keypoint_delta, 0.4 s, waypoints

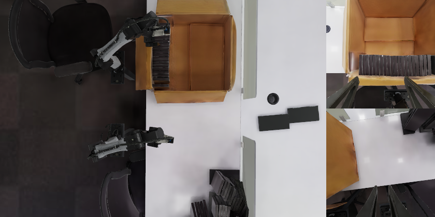R -65 1695 -168, 49 87 -7, -12 -1 -99, 24. L -85 1675 371, 48 88 -1, -1 0 -100, 93. Camera 1991, -4 100 -1, 100 4 0

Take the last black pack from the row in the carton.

R508499447492502511502504519 L500500500
